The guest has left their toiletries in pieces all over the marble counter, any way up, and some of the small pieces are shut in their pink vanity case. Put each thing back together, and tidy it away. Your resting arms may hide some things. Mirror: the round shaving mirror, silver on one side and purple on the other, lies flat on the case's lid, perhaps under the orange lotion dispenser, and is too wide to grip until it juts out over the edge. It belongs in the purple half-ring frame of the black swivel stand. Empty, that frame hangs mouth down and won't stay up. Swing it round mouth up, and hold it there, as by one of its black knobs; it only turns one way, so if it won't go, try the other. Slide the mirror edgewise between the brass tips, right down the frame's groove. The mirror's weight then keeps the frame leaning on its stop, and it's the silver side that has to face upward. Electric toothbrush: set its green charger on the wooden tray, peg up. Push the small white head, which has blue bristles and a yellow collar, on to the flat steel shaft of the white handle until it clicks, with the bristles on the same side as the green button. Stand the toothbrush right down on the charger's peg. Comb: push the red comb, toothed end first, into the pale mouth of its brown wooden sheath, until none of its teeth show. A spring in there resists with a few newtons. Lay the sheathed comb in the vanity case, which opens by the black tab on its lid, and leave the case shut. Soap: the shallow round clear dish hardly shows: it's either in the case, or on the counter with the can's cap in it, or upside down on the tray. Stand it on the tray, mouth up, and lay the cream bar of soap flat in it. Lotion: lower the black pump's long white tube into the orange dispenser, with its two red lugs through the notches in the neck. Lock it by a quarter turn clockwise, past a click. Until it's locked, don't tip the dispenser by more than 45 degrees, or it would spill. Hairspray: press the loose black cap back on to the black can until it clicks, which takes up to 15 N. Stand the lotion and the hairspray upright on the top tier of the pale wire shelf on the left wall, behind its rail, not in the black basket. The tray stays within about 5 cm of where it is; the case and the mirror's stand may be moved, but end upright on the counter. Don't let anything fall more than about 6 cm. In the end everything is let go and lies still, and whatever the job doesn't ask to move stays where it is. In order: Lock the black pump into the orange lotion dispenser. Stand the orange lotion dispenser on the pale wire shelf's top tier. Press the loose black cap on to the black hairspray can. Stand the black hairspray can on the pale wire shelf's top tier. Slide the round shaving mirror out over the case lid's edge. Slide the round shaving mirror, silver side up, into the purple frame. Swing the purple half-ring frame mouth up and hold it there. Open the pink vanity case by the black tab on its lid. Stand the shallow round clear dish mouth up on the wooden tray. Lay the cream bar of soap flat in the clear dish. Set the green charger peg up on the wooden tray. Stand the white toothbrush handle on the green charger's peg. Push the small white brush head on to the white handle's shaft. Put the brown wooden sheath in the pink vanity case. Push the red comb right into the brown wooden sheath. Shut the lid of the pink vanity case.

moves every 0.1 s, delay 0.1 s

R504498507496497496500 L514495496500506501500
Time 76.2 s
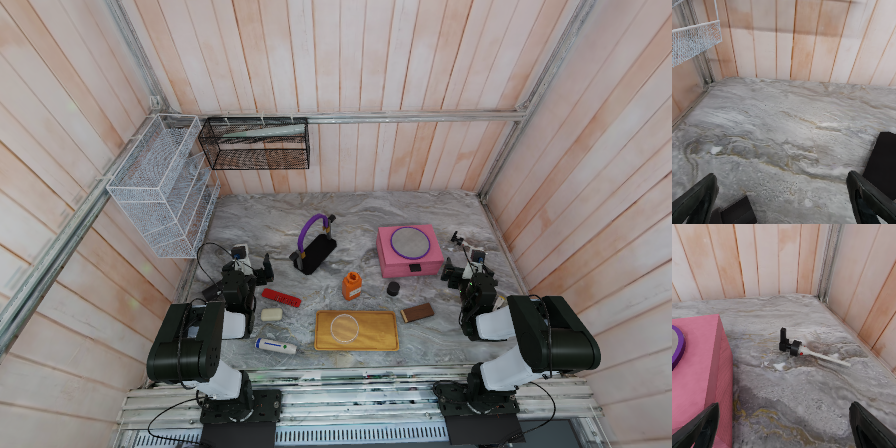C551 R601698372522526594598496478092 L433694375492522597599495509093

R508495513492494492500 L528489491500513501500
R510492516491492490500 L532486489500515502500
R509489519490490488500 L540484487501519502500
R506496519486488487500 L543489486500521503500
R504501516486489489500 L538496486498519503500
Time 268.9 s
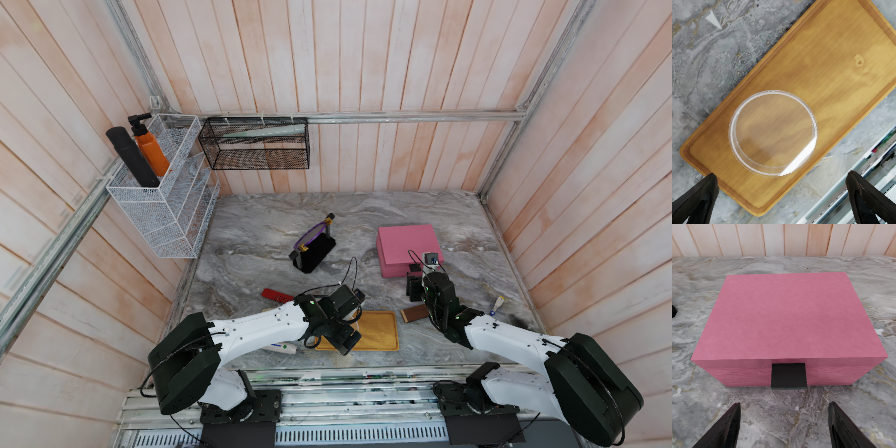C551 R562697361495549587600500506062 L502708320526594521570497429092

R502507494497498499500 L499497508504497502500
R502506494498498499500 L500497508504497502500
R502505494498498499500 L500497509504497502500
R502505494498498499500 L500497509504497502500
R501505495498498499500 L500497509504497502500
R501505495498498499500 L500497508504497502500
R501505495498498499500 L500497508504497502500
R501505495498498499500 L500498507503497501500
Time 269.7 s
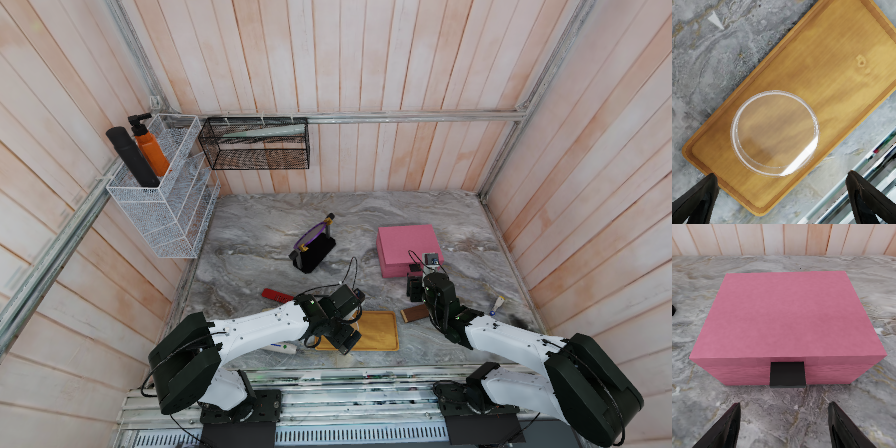C551 R563697361495549587600500506062 L502708321525594522570498429092

R501505495498498499500 L499498506502497501500
R501505495 L500498506502497501500
R500504496 L499498506502497501500
R500503497 L499498506502497501500
R500504497 L499498505502497501500
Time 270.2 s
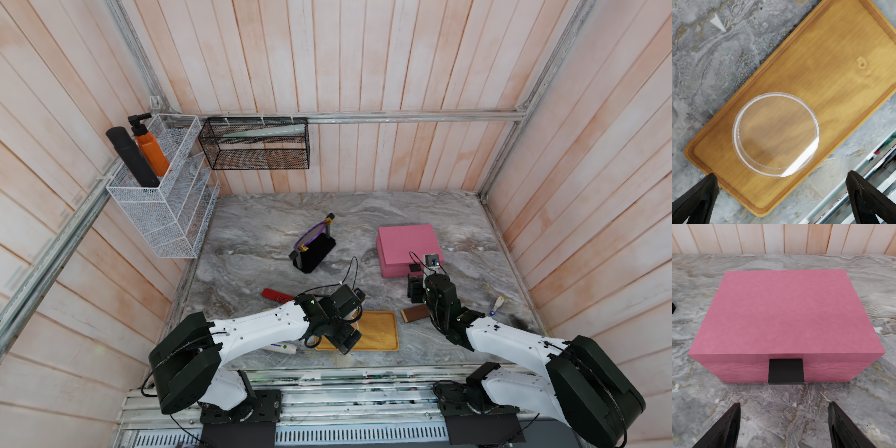C551 R563698360495549587600500506062 L502708321525594522570498429092

R500503497 L499499505502497501500
R500504497 L499499505502497501500
R500504498 L499499505502497501500
R500504498 L499498506502497501500
R500504498 L499498506502497501500
R500504498 L500498505502498501500
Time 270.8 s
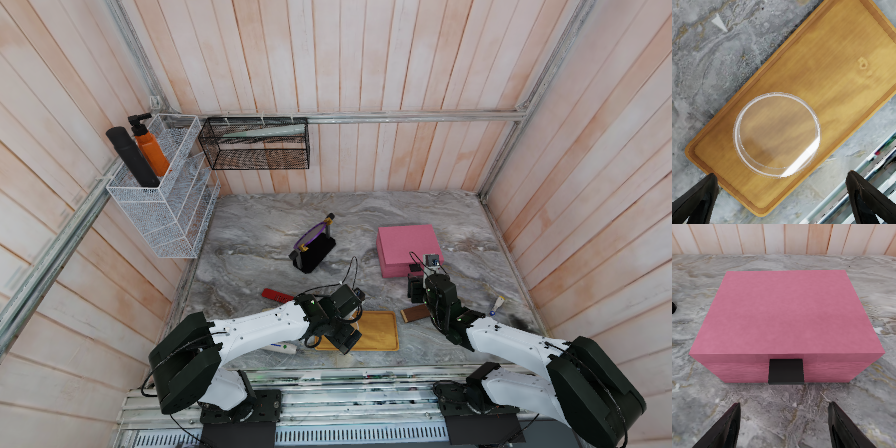C551 R563697360494549587600500506062 L502708321525594523571498429092

R500504498 L500499504
R500504498 L499499504
R499504498 L499499504
R500503498 L499499504
R500502498 L499499504
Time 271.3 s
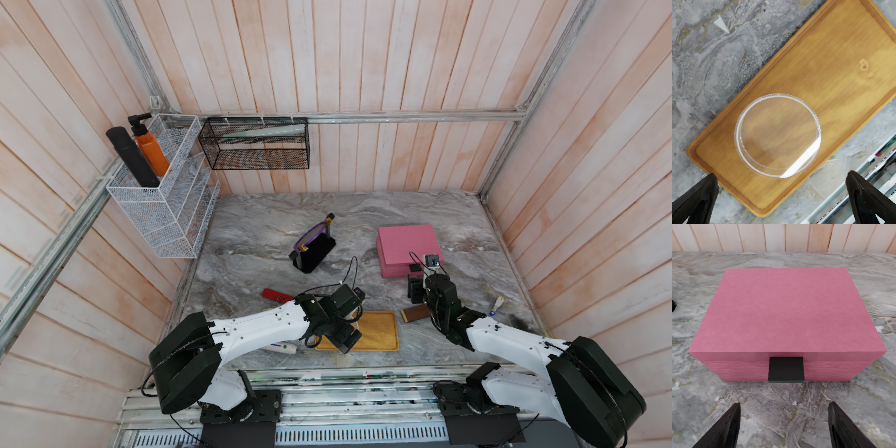C551 R563698360494550586600500507062 L502707321525594523571499429092

R500502499 L500499504
L500499503
L500499502
hold
hold
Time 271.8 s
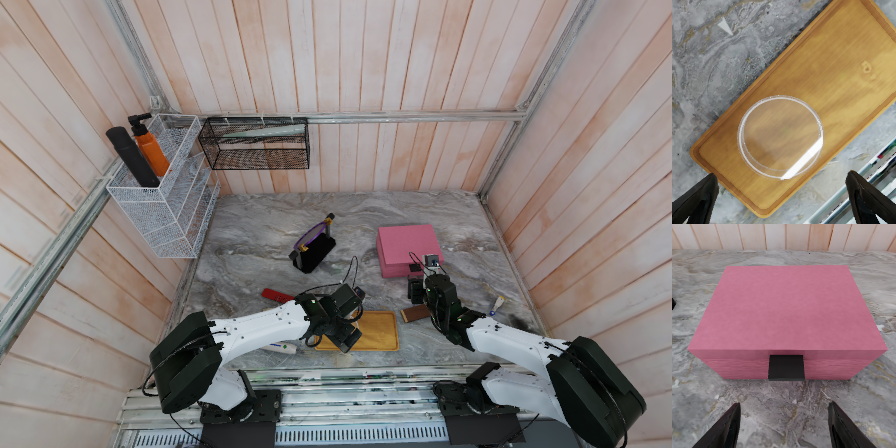C551 R563698360494550586600499507062 L502707322524594524571500430092

R499504507 L503509503
R499507513 L505517505
R499508517 L507521506
R496501517 L506519506
R493493519505499503500 L504514504
R492490520506499503500 L501511502
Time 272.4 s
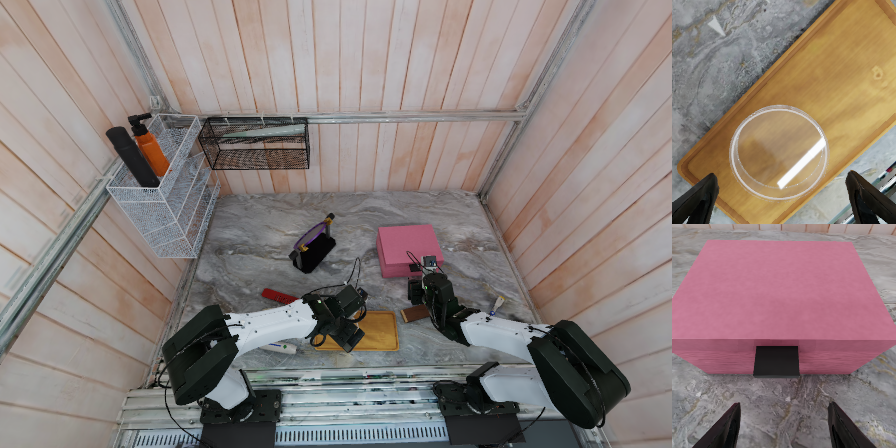C551 R565705361496555583600497507062 L504712324523594524571500430092

R493490521506500503500 L500509501
R493490520506500503500 L498509500
R494490519506500503500 L497510499
R494490519506500503500 L497510499
R494490518505500503500 L497510499
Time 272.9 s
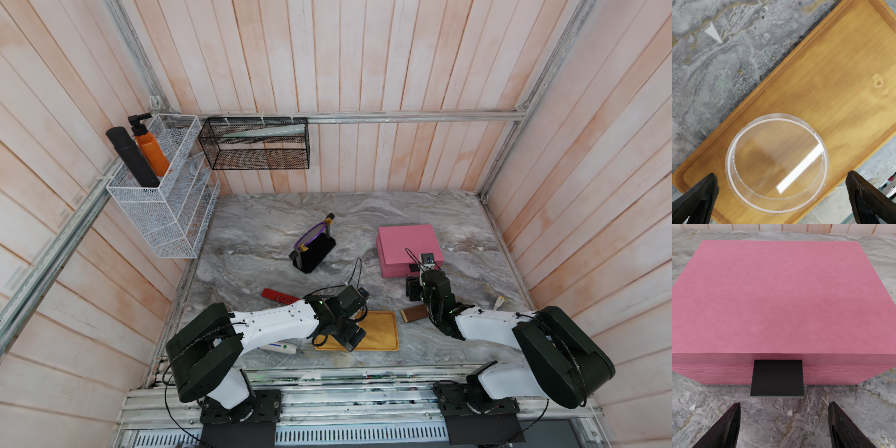C551 R564707365496555584600497506062 L506713324525594525571500430092

R494489516505499502500 L497509499
R494488513505499502500 L496508498
R494488511505499502500 L496507498
R494489510505500502500 L496507498
R495490510504500502500 L496507498
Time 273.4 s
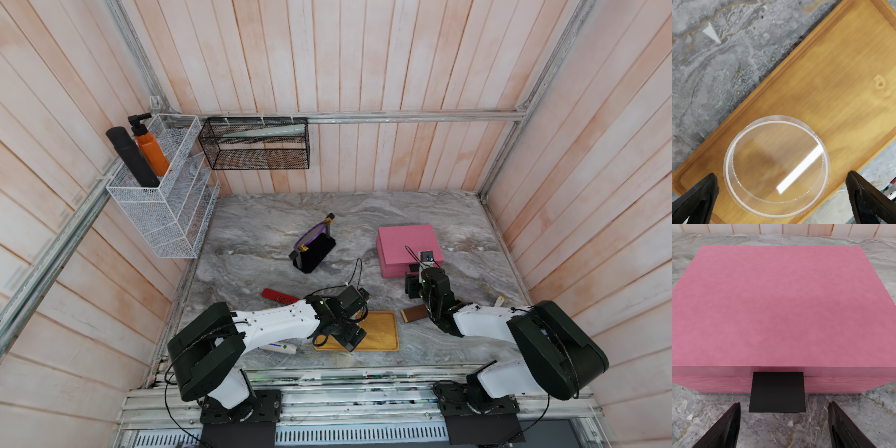C551 R564707367495554584600498507062 L506714325525594525571500430092

R495490509504500502500 L496507498
R495490509504500502500 L496507498
R495490509504500502500 L496506498
R495490509504500502500 L498503499
R495490509504500502500
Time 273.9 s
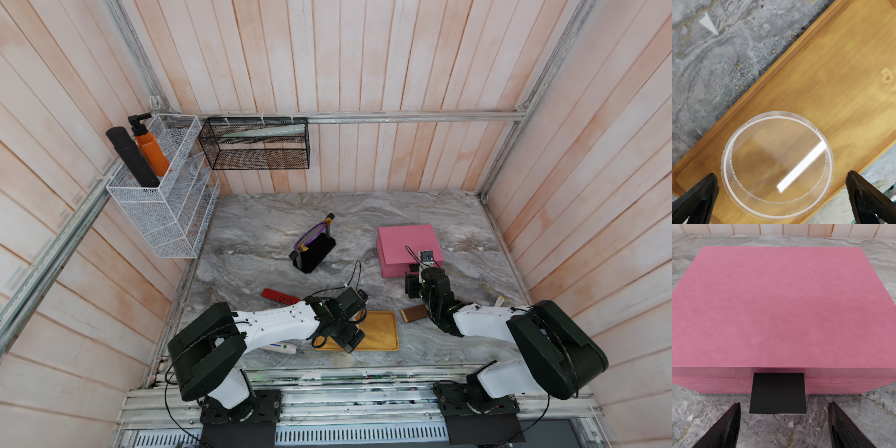C551 R564707367495554584600498507062 L505715324524594524571500430092

R495490509504500502500
R496491508503500502500
R497494505
R499497502
hold
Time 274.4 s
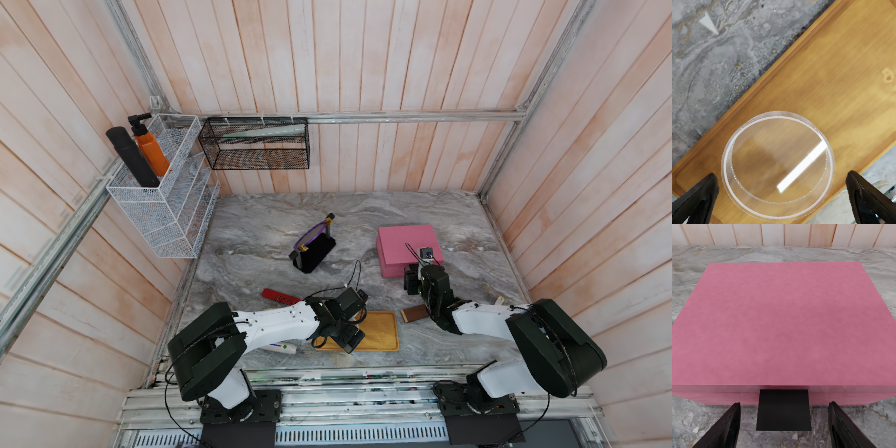C551 R563704369495551586600499507062 L505715324524594525571500430092

hold
R499500500500500500495
R500500500500500500495
R500500500500500500494
R500500500500500500494
R500500500500500500494
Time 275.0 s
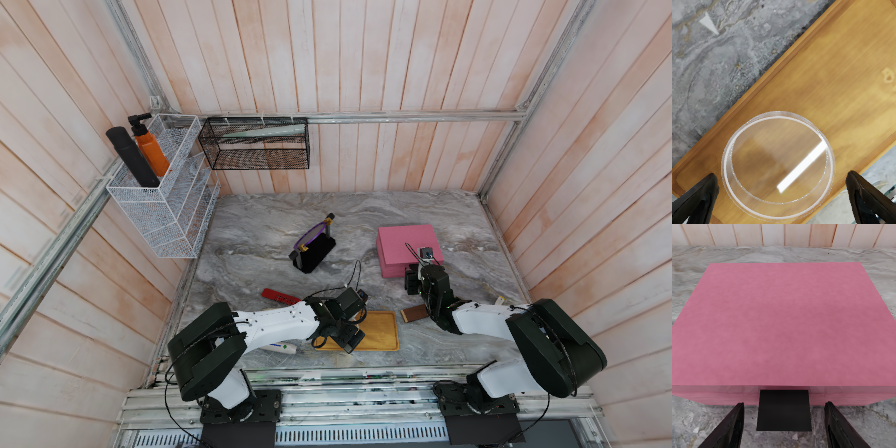C551 R563704369495551586600499507056 L505715324524594525572500430092

R499500500500500500494
R500500500500500500494
R500500500500500500494
R500500500500500500494
R500500500500500500494
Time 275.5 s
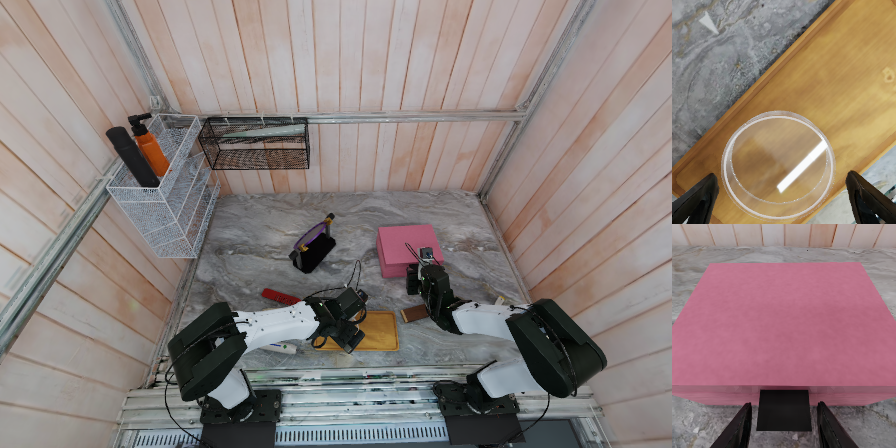C551 R563704369495551586600499507045 L505715324524594525572500430092

R500500500500500500494
R500500500500500500494
R500500500500500500494
R500500500500500500494
R500500500500500500494
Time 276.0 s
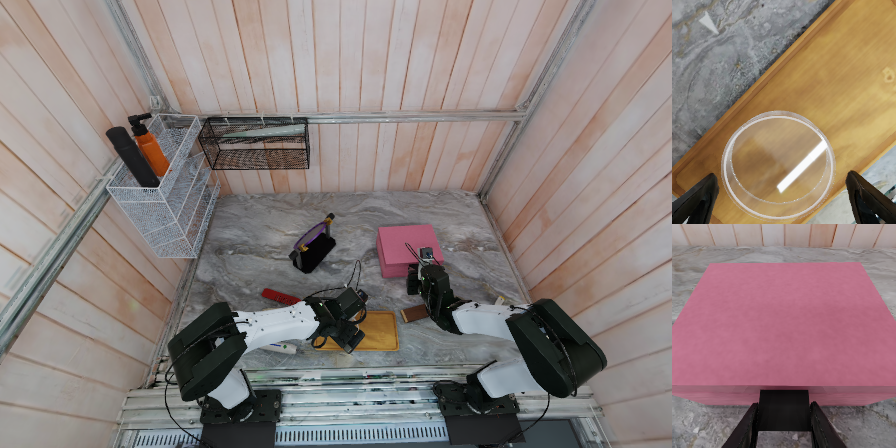C551 R563704369495551586600499507035 L505715324524594525572500430092

R500500500500500500494
R500500500500500500495
R500500500500500500495
R500485502499500500507 L500501501
R500470503 L500502502501499500500
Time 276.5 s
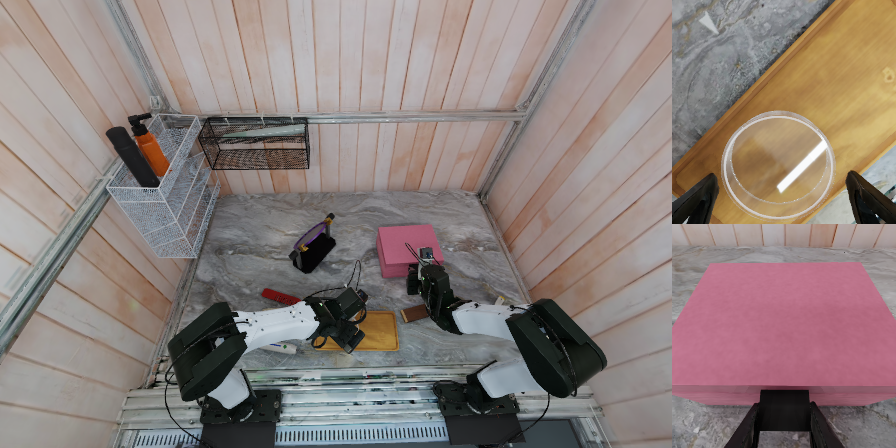C551 R563704369494551586600499507034 L505715324524594525572500430092

R500470503498500500500 L500502502
R500461506499500500500
R500456508499500500500
R499461507
R499454512501500500500
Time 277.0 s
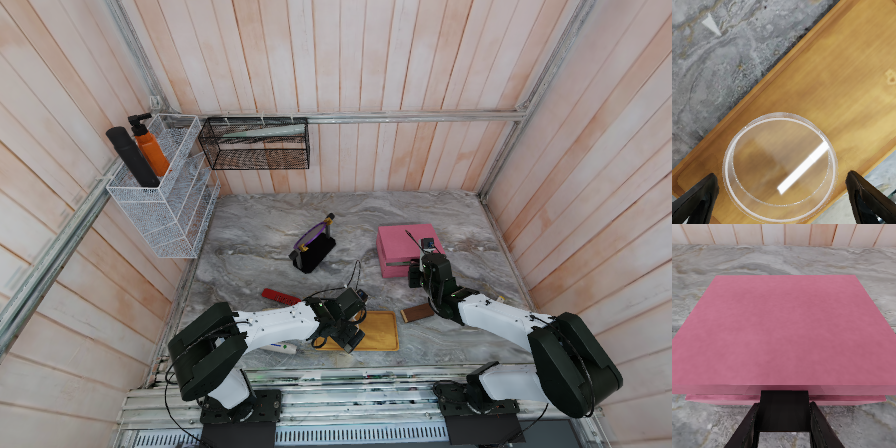C551 R563696371495557582600499507034 L505716325524594526572501431092

R499453515500500500500
R499459513
R499456518502500501500
R499460520500500500500
R499467517
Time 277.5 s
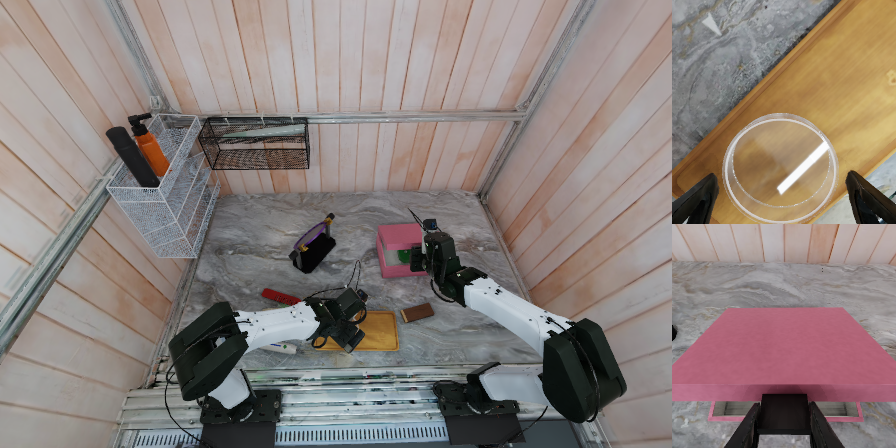C551 R562683376495560580600499507034 L505716325524594526572501431092

R498464523501500500500 L500502500
R498467525499499500500 L501505501
R498471522 L501505501
R498472527500499500500 L501503501
R498476529498499500500
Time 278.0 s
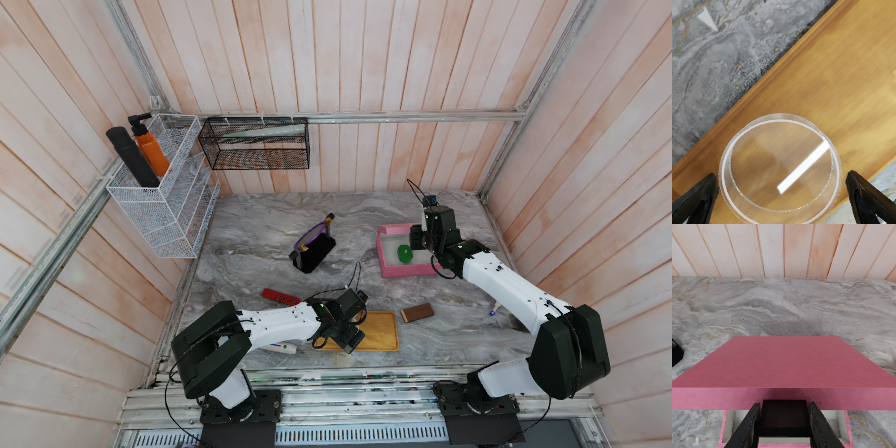C551 R561672385495562578600499506034 L505717325523594525572501431092

R498478526 L502499501
R498482529498499500500 L502502501
R497487530496499499500 L502504502
R498489527 L502504502
R497493530497499500500 L502505502
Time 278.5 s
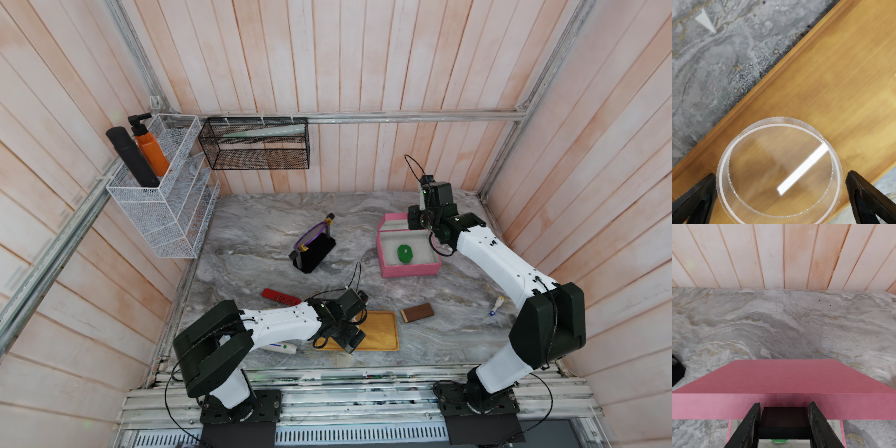C551 R561665398496564576600499506034 L505718325524594526572501431092

R498497530496499500500 L502506502
R497498526496499500500 L502505502
R497502528496499500500 L501503502
R497506529494499499500 L501500502
R497506525495499500500
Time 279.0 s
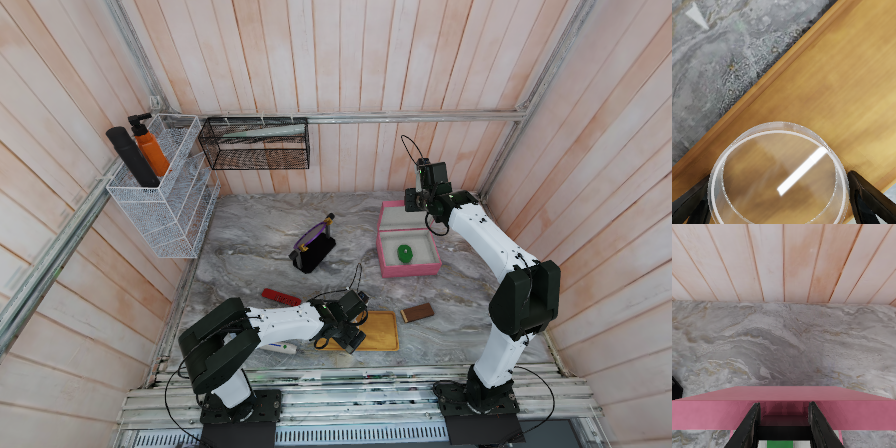C551 R560663410496566575600499506034 L506720325523594526572501431092

R497510527495499500500
R497513524494499500500
R497513522494499500500
R497512512495499500500
R498509499495499500500
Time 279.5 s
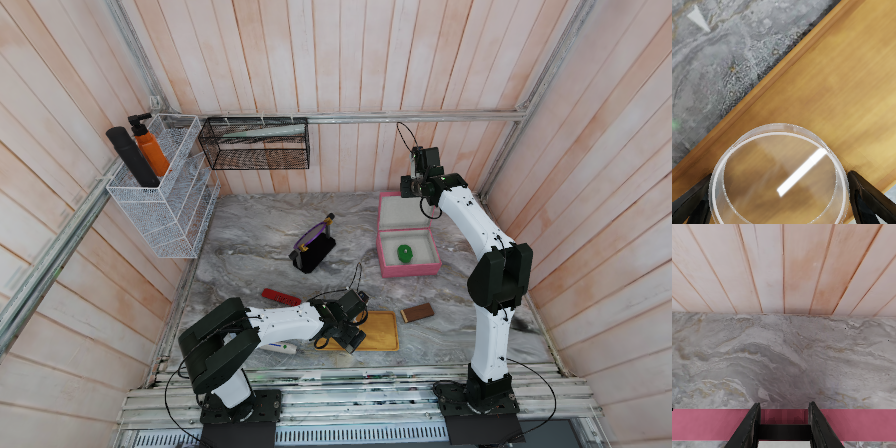C551 R559664424496568573600499506034 L506720325524594526572501431092

R499508495495499500500
R499508495496499500500
R499508495496499499529
R499508495496499499529
R499508495496499499517
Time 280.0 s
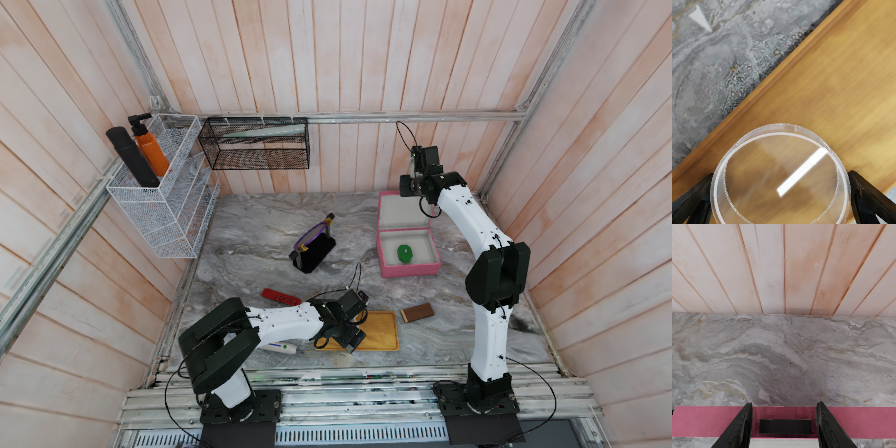C551 R559664424496568573600500506053 L506720326523594526572501431092

R500508495496499499500
R499508495496499499500
R499508495496499499500
R500507486496499499500
R501505479496500499500
R502504474496500499500
R502493478
R502492477
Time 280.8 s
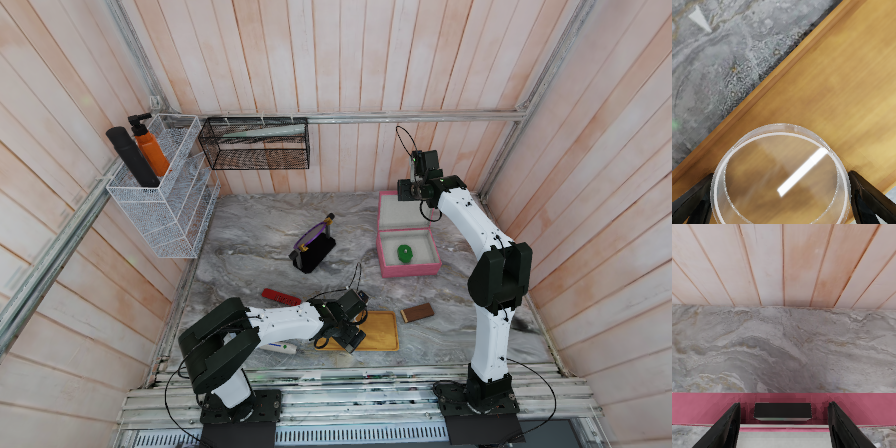C551 R559667421496570571600499506062 L506720326523594526572501431092

R501493479
R500493480
R499490481
R499488483
R499488483
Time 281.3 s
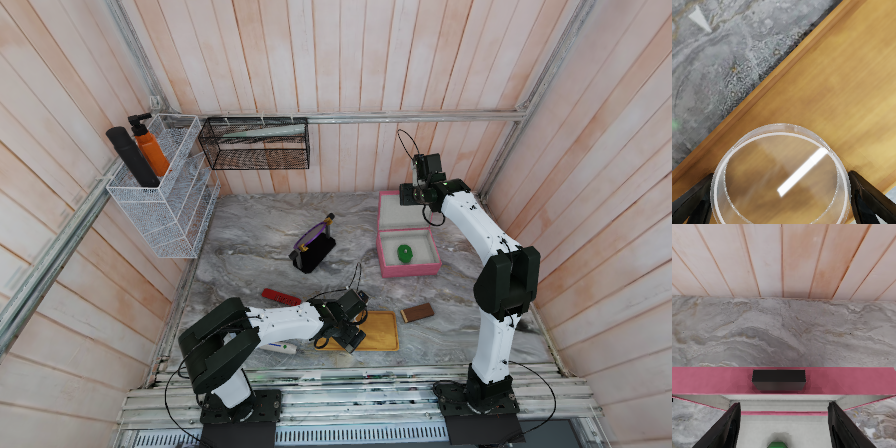C551 R560667417496572569600499507062 L506720326523594526572501431092

R500488483
R500490485
R499491487
R499490490
R499491491
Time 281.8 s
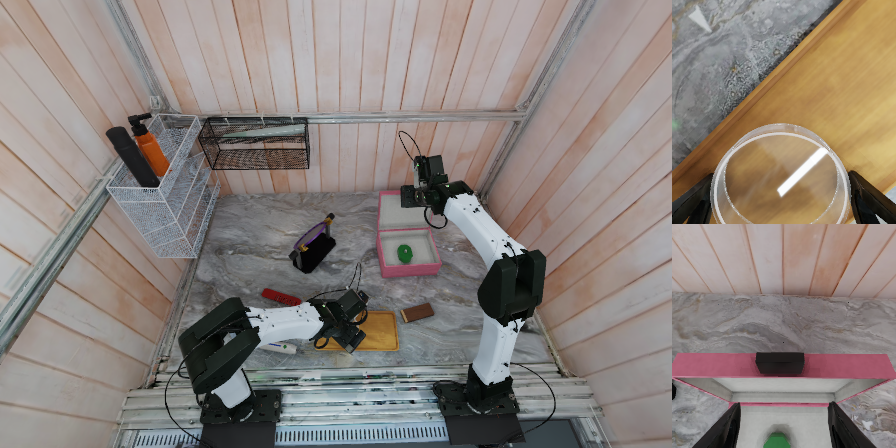C551 R560666414496572569600499507062 L506720326523594526572501431092

R500491492
R500491492
R500491492
R500491492
R500491492
R500492492
R500495494
R501500497
R501504498
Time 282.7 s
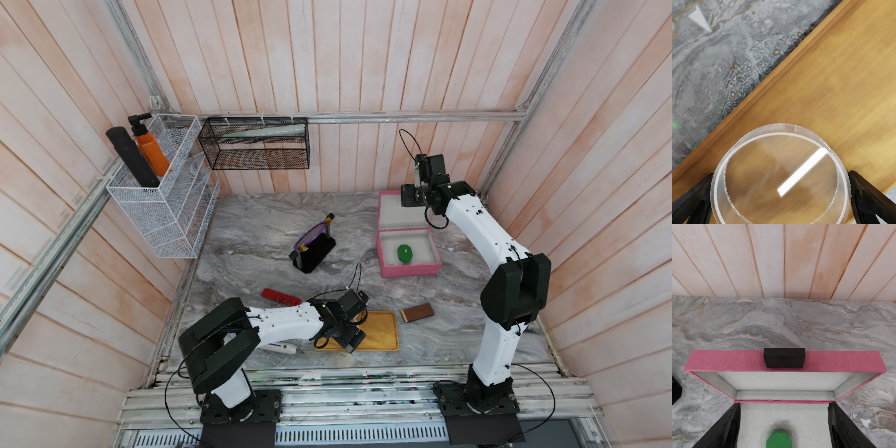C551 R560663412496570571600499507062 L506720326523594526572501431092

R501505498
R501505499
R501505499
R501504499
R501504499
R501504499
R501504499
R501504499
R501504499 L500500500500500500460
R501504499 L500500500500500500460
R501504499 L501500500500500500460
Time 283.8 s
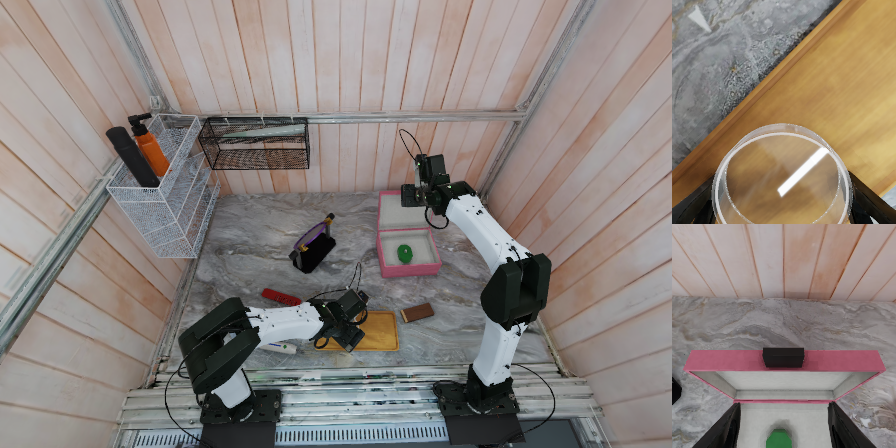C551 R560663412496570571600499507062 L506720326524594526572501431085

R500504499 L501500500500500500460
R500504499 L500500500500500500460
R500504499 L500485500
R500504499 L500470499
R500504499 L501457502498500497490
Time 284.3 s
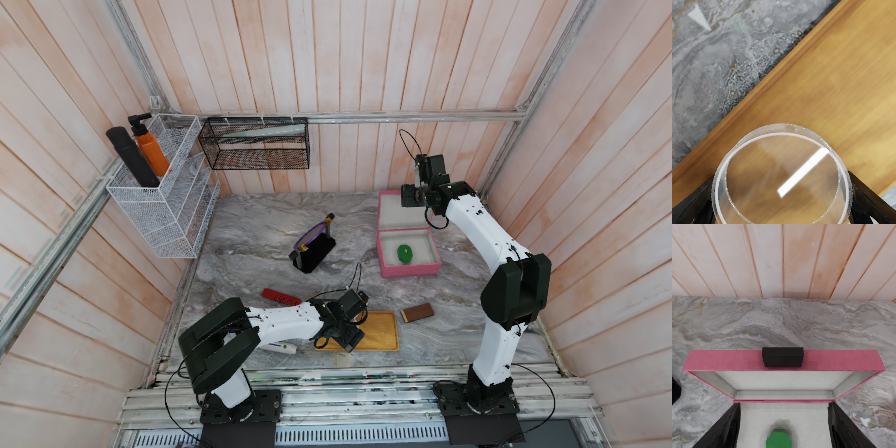C551 R560663412496570571600499506062 L506719325523594525572501431085

R500503499 L503449505497500492490
R496502488502493501500 L502452508493501487490
R492501476506486501500 L501459507490502484490
R486498468510480503500 L504461506487503481490
R481484472516476506500 L508459504487505479490
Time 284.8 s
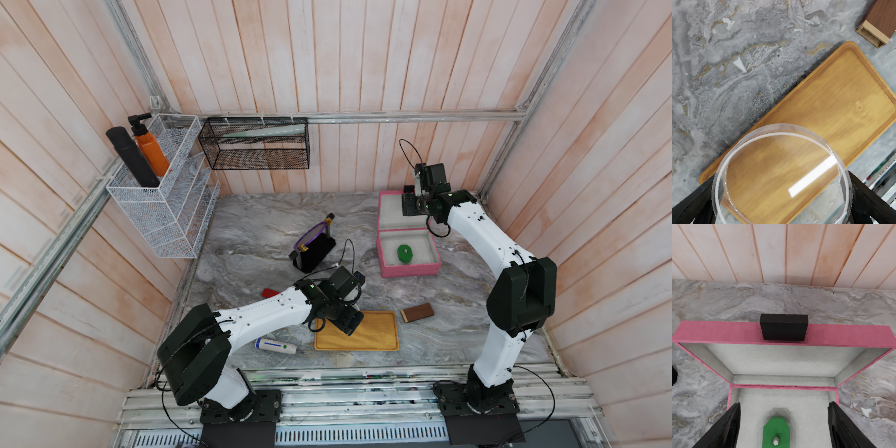C551 R560669405493573568599498511062 L506703331534591522574488434085

R477479477520475508492 L513456504487506477490
R475483479520475509492 L514453503488506475490
R473489478520475510490 L514452503488506474490
R472490477519475511495 L514452502487506474490
R471489476520475513493 L515451502487506474490
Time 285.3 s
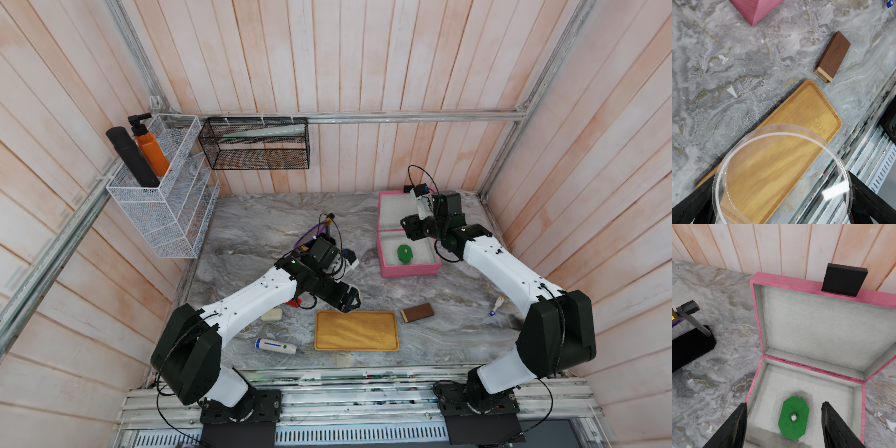C551 R554670390469561573593504536052 L507690337557582509567460438085

R471486475520475514495 L515452503487506473490
R471484474521476515492 L515456503486507474490
R470483472521477516495 L514458503485506474490
R469481470521477516488 L514456503484506474490
R469478469522478517491 L514453503485506473490
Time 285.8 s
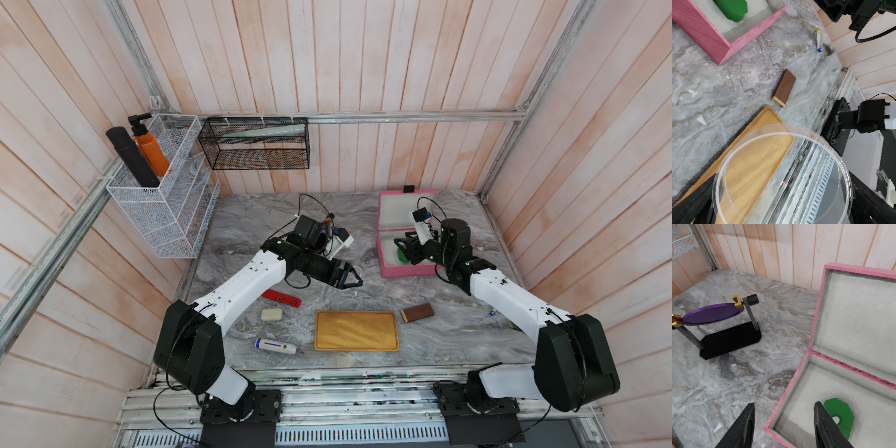C551 R547674377443543570580510559040 L510674343578562499551435444085

R468474467522478517495 L513456503487505475490
R466472464523479518500 L512461502489505478490
R467469464523480517500 L510468501491505482490
R471468467522483515500 L509473501493504486490
R476467472520486513500 L507478501495504488490
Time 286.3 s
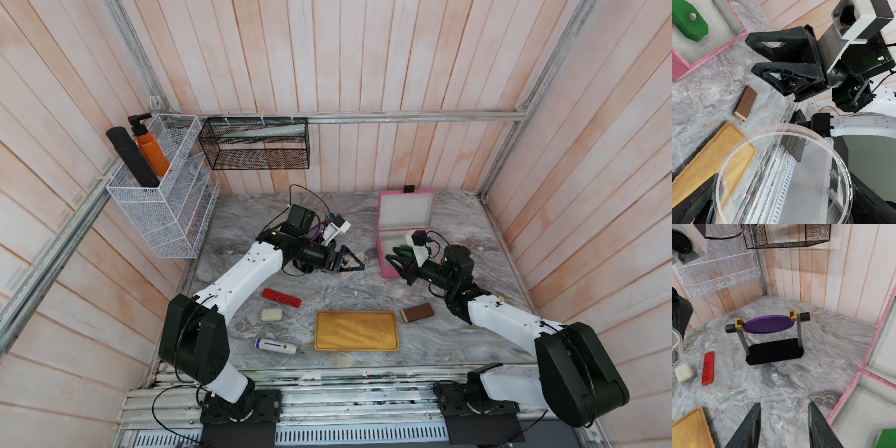C551 R537674363424520562564511576033 L513664346590543491534418454085

R484470482516490510500 L506483499497504491490
R488474485514492508500 L505485500498503492490
R490479486512493507500 L505486500499503493490
R489484485510493506500 L504486500499503493490
R490487487508494504500 L504488500499503494490
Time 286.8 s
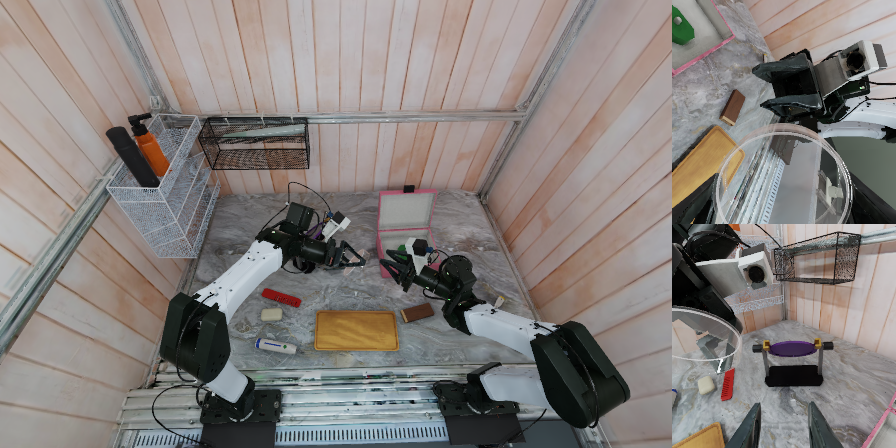C551 R532667357417503556556505583033 L514661346592537489529415456085

R492488489507495504500 L504489499499503494490
R493491490506495503500 L504490499500503495490
R493492490506495503500 L503490499500503495490
R494493491506495503500 L503491499500503496490
R494493491505496503500 L503491499500503496490
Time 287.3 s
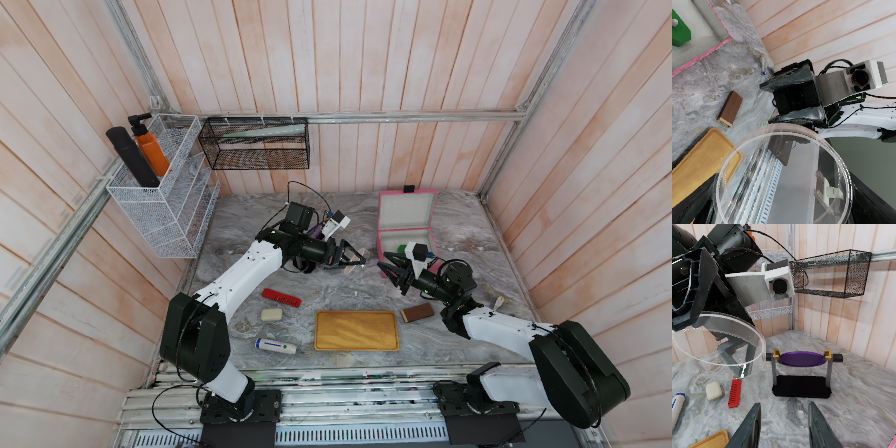C551 R530664353415496553553502585033 L514660346593536489528414457085

R494495492505496502500 L503492499500503496490
R494497494503496501500 L503492498500503496490
R496498497503497501500 L503492498499503496490
R497500498502498501500 L503492498499503496490
R497500498 L503492498500503496490
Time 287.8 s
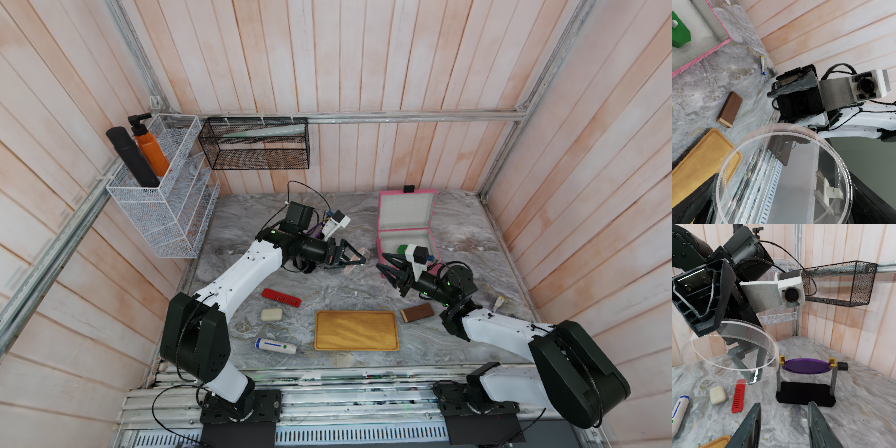C551 R529663351414493551551500586033 L514660346593536489528414457085

R497502498 L503492498500503496490
R497503499 L503492498500503496490
R497503499 L503492498500503496490
R497503499 L503492498500503496490
R498503500 L503493499500503496490
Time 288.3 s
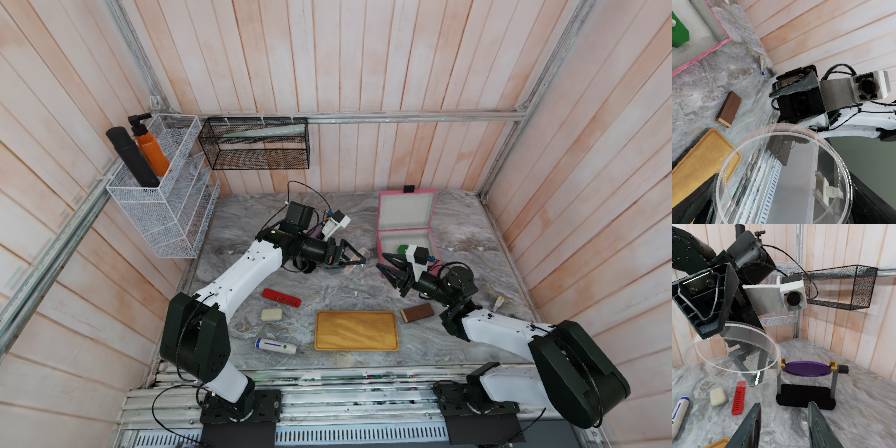C551 R529662351414491550550499586033 L514659346593535489527414457085

R498503500 L502495500500502497490
R498503500 L501497500
R498503500
R498503500
R498503500
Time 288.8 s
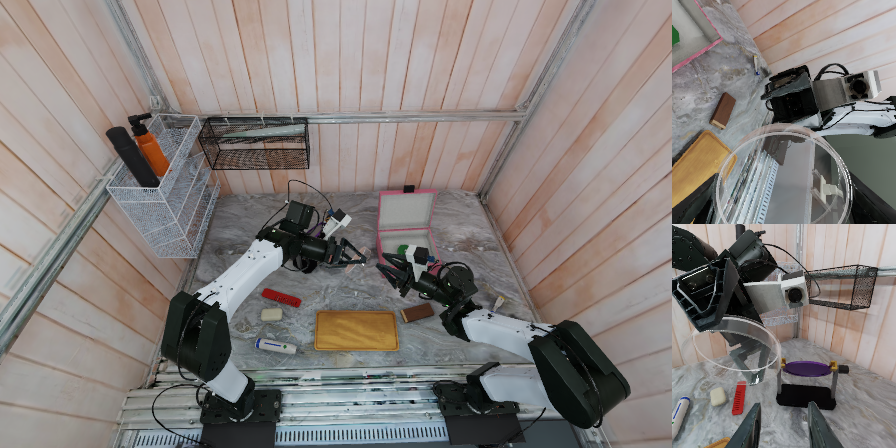C551 R528662351414491550550499586033 L514658346594532487524413456085

R498503500
R498502499
hold
hold
hold
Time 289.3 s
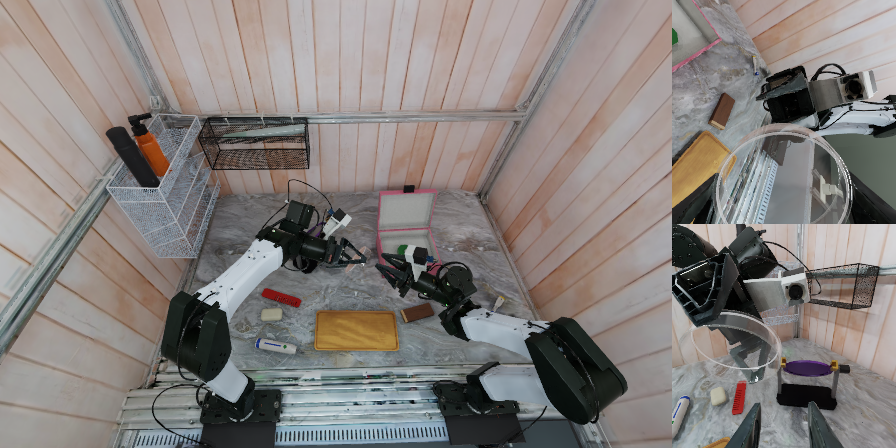C551 R528663351414491550550499587033 L514658346594532487523413456085

hold
hold
R491496503
R485492507
R482488510
R485486515
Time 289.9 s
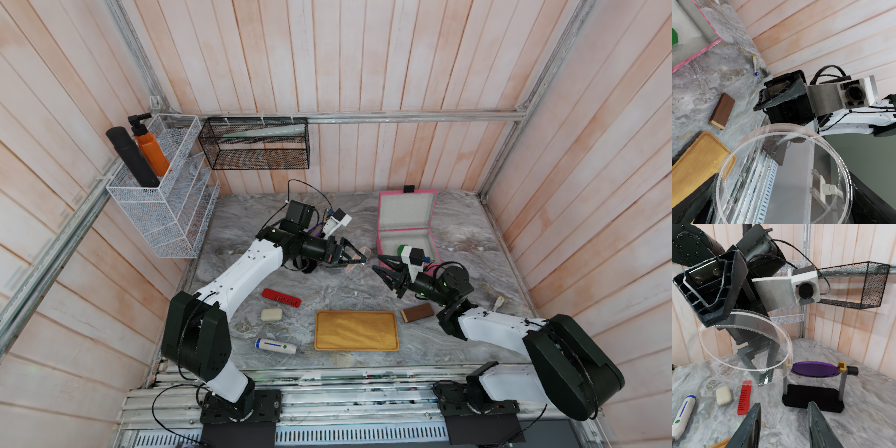C551 R525662350412491546547499588033 L514658346594532487523413456085

R490489515500504499500
R492493514499504499500
R493494513499504499500
R493495512499504499500
R494494512499504499500
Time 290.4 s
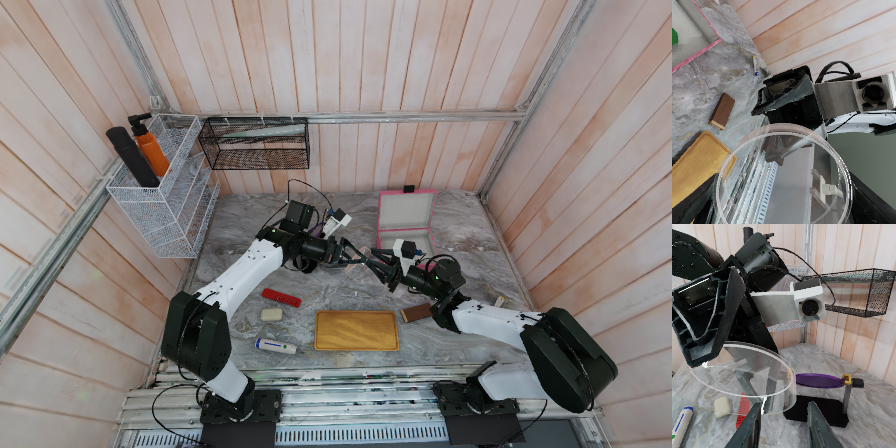C551 R520659353412491546546499589033 L514658346594532487523413456085

R494493512500503499500
R495494512500503499500
R497496510500503499500
R499497508500503499500
R500496507500503499500
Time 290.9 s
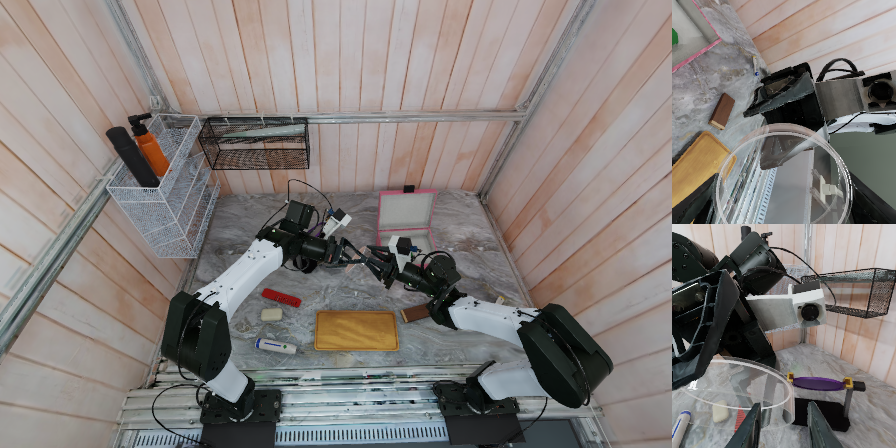C551 R518658354412491546547500588033 L514658346594532487523413456085

R500496507501503499500
R500496507501503499500
R500495507501503499500
R500495507501503499500
R500495507501503499500
R500495507501503499500
R500494507501503499500
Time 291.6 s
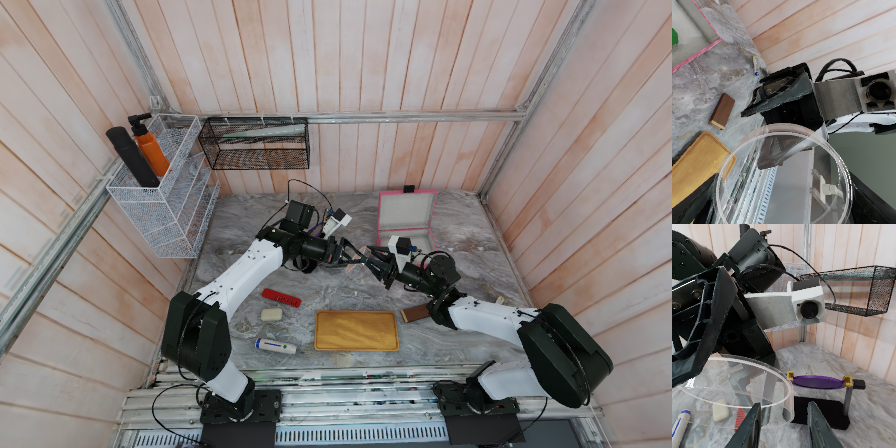C551 R518659354412492547547500588033 L514658346594532487523413456085

R500495506
R500496504
R500496504
R500496504
R501495504
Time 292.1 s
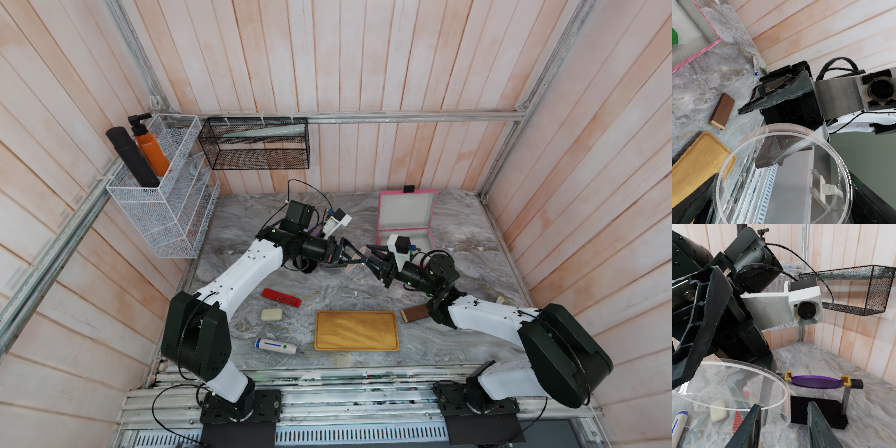C551 R518659355412493548548500588033 L514658346594532487523413456085

R501495504
R501495504
R501495504
R501495504
R501495503
R501497502
R501498501
R501498500
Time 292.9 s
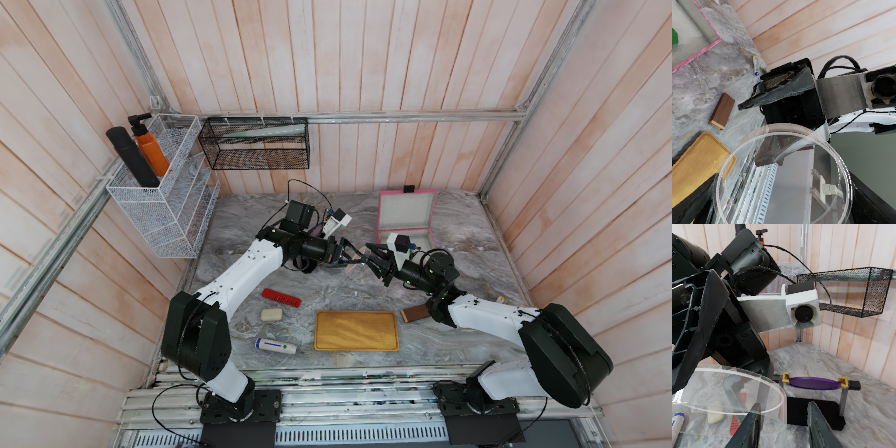C551 R518658356413493549549500587033 L514658346594532487523413456085

R501498500
R501498500
R501497500
R501498500
R501497500
R501497500
R501497500
R501497500501500501467
R501497500501500501467
R501497500501500501487
R501497500
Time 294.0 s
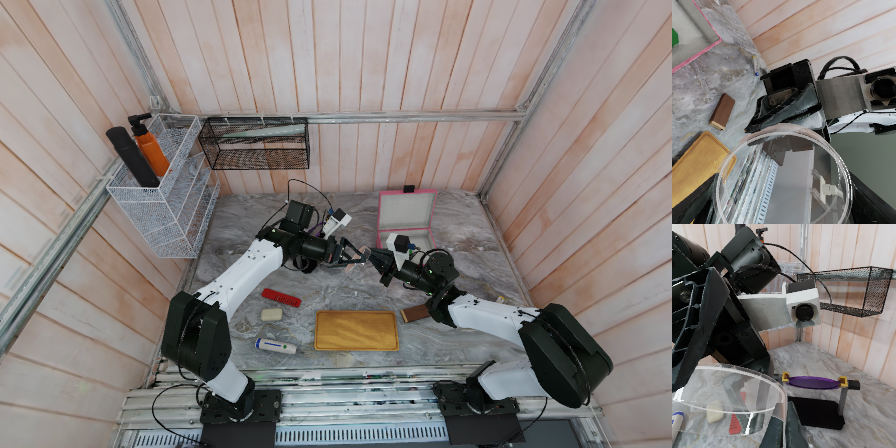C551 R518658356413493549549499587003 L514658346594532487524413456085

R501497500
R501497500
R501497500 L500500499500500500514
R501497500 L500500499500500500509
R501497500 L500500499500500500508
R501497500
